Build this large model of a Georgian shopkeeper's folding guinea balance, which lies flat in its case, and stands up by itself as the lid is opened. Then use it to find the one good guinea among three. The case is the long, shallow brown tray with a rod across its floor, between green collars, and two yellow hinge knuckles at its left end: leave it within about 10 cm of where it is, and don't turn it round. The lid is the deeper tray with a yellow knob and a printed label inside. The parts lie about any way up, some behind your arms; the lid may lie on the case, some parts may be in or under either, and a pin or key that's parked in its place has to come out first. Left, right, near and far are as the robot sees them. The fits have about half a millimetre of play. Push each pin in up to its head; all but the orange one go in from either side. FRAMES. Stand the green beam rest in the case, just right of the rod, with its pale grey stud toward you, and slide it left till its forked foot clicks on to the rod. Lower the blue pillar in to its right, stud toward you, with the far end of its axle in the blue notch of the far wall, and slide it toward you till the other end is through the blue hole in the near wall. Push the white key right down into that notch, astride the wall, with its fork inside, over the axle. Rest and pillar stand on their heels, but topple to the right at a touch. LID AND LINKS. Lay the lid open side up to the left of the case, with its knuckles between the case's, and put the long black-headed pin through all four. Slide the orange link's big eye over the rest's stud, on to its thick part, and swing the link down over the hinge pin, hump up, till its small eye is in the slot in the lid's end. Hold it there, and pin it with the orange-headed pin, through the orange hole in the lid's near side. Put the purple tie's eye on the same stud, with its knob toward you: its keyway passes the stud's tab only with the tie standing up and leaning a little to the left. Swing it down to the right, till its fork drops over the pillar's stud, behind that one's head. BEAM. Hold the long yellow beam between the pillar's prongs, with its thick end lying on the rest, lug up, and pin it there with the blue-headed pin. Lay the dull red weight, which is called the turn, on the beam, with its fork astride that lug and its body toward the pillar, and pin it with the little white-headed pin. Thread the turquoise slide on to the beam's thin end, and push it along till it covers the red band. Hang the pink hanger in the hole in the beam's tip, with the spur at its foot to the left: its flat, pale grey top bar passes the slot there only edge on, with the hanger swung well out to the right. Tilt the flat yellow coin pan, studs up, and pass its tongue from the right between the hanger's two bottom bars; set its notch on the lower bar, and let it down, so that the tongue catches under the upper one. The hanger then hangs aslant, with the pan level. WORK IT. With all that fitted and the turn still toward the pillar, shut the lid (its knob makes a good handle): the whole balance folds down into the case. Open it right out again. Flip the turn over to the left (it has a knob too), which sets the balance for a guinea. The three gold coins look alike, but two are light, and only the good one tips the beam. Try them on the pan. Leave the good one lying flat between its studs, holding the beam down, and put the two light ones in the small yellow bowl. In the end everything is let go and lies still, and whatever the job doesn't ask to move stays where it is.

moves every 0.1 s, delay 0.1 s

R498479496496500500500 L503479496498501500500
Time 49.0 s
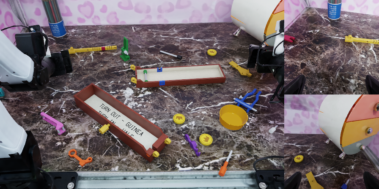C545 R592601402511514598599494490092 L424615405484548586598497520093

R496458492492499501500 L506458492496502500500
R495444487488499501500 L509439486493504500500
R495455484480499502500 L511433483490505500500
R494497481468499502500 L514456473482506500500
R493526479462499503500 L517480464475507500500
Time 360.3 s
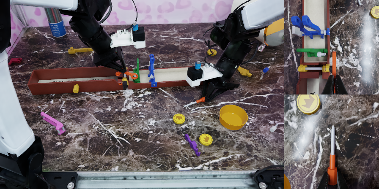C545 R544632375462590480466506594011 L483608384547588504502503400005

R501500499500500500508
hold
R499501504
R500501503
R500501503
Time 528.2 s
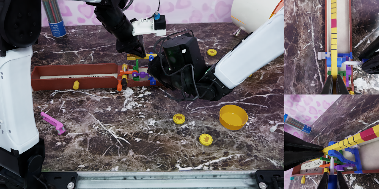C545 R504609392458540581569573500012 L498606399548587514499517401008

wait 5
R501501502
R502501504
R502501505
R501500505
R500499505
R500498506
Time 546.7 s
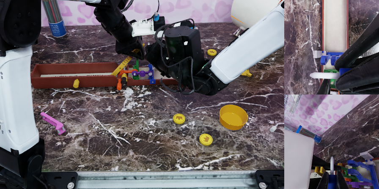C545 R502602398458529586565575507012 L497606399547587513499515401015

R508529494492500491500 L502497503
R506519496494500493500 L502497502
R505512498496500496500 L501498501
R504508498497501497500 L501498501
R504508498497501497500 L501498501
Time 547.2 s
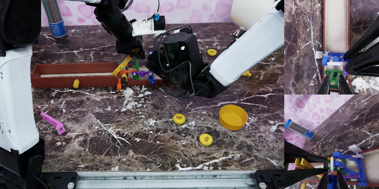C545 R503607397459535585569572504012 L497606399548587514499516401015

R503508498497500497500 L501498500
R503508498497500497500 L501498500
R503507499497500497500
R503506499498500498500
R503506499498500498500 L501498500
R502506498
R501506498
R501506498
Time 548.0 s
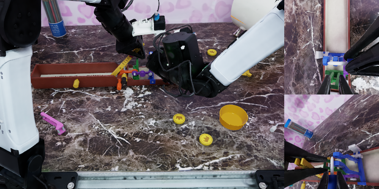C545 R503607397460535584569572503012 L497606399548587514499516401015

R502506499
R502506499
R502506499
R501506498
R502506499
R502505499
R502505499
R501505498
R501505499
R500505500499500498507
R500504502
R498504503
R497503505
R496503506500499497500
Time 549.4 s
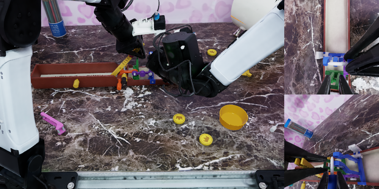C545 R503607397459536584570572503012 L497606399548587514499516401015

R495503507
R495502508
R496502509
R497502509
R498502510
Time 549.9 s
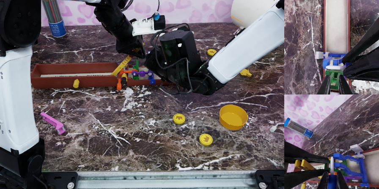C545 R502607398459537584570571503012 L497606399548587514499516401015

R499502509
R498500508
R494476512508501505500
R495466516511503508500
R495464517512503508500
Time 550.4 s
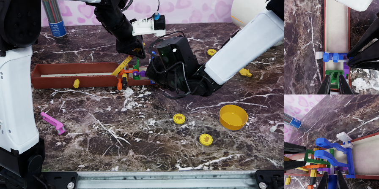C545 R503617395460549578577564499012 L497606399548587514499516401015

R495464517512504508500
R495465516511504509500
R495466515511504509500
R495469513509503509500
R495474509508502508500
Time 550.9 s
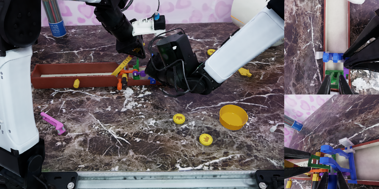C545 R503614398462545581576565500012 L497606399548587514499516401015

R494479505506500507500
R495483503505500506500
R495487501503499505500
R496490500502499504500
R496491500502499504500
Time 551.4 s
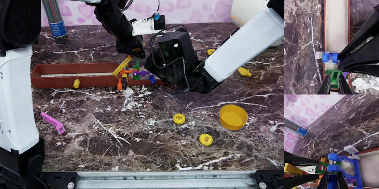C545 R503611400462541583574567501012 L497606399548587514499516401015

R496491500502499503500
R497493500501499503500
R497496499
R498500498
R497502498
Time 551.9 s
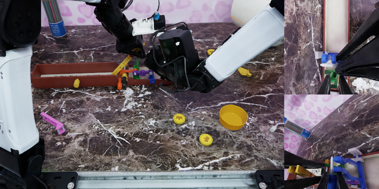C545 R502608400461538584572569503012 L497606399548587514499516401015

R498502498
R498502498
R498502498
R498502498
R498502498
R498502498
R498502498
R498502498
R498502495499499500505
R498501493
R499501492
R499502491
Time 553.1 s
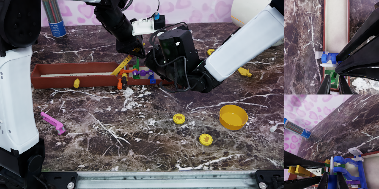C545 R502608400461538584571570502012 L497606399548586514499517401015

R499502489
R500504488
R500505485
R501506483 L500502500
R504510482499500496500 L499502500
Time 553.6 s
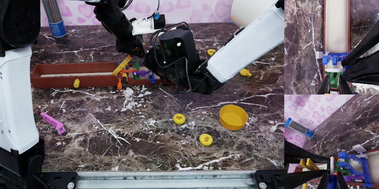C545 R501605397458535583569572505012 L497605399548586514499517401015

R507512483498501495500 L499502500
R513512480498502495500
R517510478498503495500
R518510478498503495500
R517509482498503495500
